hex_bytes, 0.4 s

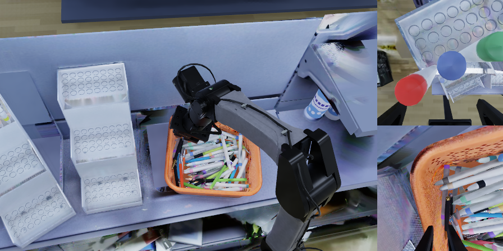R 55 777 447, -23 96 17, 94 27 -22, 19. L -413 591 266, -7 90 43, 98 -1 20, 92. Camera 893, 8 85 52, 100 -9 0

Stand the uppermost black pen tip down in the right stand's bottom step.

800800800800800800CD3800800800800800800000
